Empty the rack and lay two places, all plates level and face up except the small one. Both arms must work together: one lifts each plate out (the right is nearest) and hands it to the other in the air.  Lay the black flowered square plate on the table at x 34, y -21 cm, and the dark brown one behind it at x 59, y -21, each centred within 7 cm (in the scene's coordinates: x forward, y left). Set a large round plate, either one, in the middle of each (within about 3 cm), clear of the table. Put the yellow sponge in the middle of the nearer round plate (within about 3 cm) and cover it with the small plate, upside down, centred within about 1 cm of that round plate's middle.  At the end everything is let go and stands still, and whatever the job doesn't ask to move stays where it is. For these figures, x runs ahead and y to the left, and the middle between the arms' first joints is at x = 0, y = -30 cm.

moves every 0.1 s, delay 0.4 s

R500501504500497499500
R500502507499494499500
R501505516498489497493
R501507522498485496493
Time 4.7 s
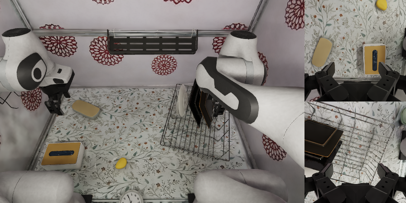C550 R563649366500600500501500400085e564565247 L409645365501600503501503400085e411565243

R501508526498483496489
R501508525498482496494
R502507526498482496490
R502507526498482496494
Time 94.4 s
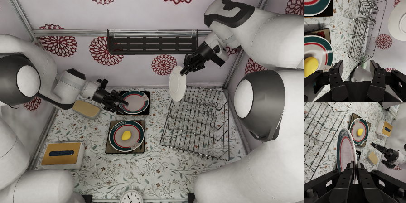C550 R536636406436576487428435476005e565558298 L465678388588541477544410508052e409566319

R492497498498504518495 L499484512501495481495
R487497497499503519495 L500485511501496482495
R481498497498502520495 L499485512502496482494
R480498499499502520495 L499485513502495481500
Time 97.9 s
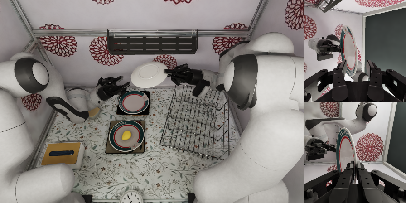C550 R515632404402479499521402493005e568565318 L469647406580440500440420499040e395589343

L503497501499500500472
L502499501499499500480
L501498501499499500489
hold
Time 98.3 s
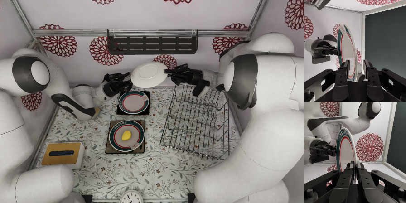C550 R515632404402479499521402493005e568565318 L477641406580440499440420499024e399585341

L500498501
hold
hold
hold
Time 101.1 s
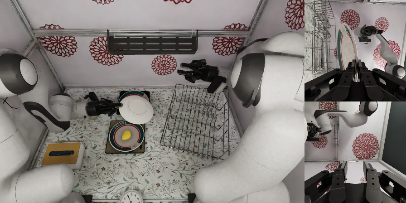C550 R531627404402479499521403493032e572565318 L461673384599487501487401500005e398574329

L494513489500501507496
L495510491501501506496
L497507492501501504496
L498506494500500503496
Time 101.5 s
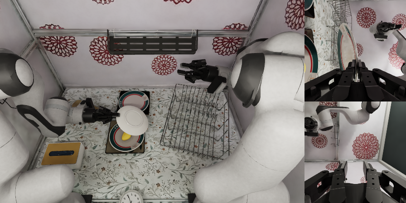C550 R531627404402479499521403493032e572565318 L457682377600504502504400501005e399571325

L498504496
L498502496500500502496
L498503496501501502496
L497505495500501503496
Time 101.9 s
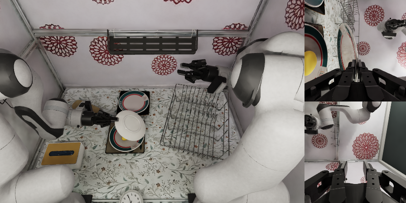C550 R531627404402479499521403493032e572565318 L456686374599512501512401501005e400569323

L497505495500501503496
L498503496
L500500498
hold
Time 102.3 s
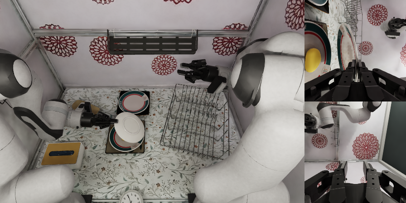C550 R531627404402479499521403493032e572565318 L455688372599515501515401501005e400569322

hold
hold
L499502500
L499504500
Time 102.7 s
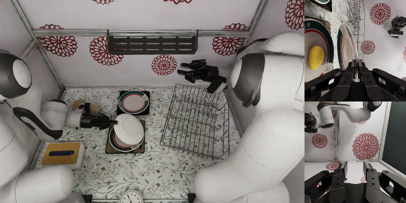C550 R531627404402479499521403493032e572565318 L454689371598518501518402501005e401568322

L499508500499499500496
L499512500
L499511501
L500508501
L500503501
hold
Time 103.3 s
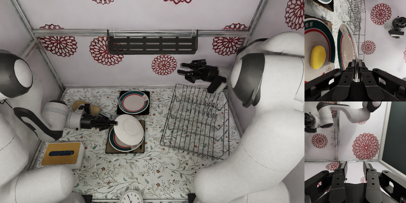C550 R531627404402479499521403493032e572565318 L454691371598518501518402502005e400569323

L499502500500500501514
L498503500
L496505500501500504514
L495507500501501506506
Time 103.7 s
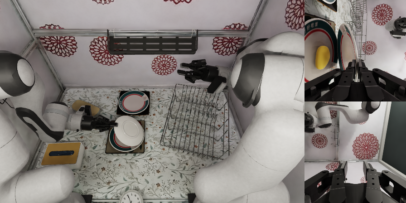C550 R531627404402479499521403493032e572565318 L454693371598518502518402502005e399571325

L496506499500501508513
L497506498500501508513
L499507498500501510524
L500507498499500511515
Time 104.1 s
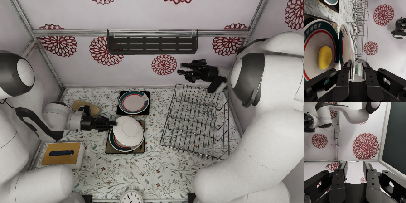C550 R531627404402479499521403493032e572565318 L453694371598519502519402501019e399571325

L502508499500500513522
L502509499500500514516
L503511499499500515515
L503511500500500516508
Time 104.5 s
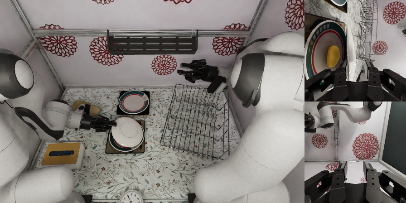C550 R531627404402479499521403493032e572565318 L451697371595531501531405501032e402568321

L504511499500500517510
L503511499500499517500
L503510499500499516505
L501510500500500515500
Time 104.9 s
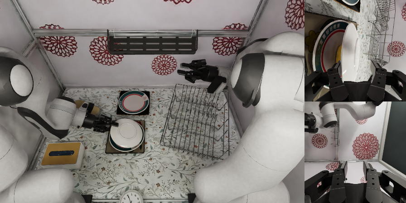C550 R531627404402479499521403493032e572565318 L452701371586552500552414501059e408564314

L501506500500500510500
L500506500499500511500
L499507499499500514500
L500505500500500512500
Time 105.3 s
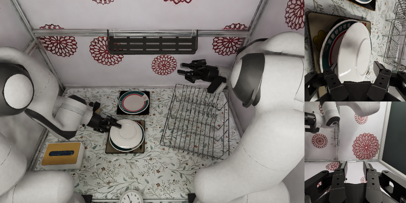C550 R531627404402479499521403493032e572565318 L453705371571570501570429501067e413562309

L502503500500500509500
L497505500500500509500
L499504500500500508500
L502502499500500504500
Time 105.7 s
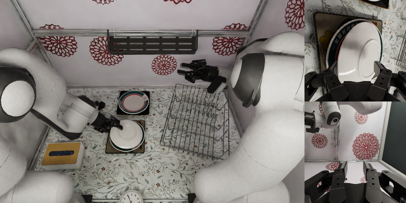C550 R531627404402479499521403493032e572565318 L453708371558582500582442502068e416561307

hold
L498501501
hold
hold
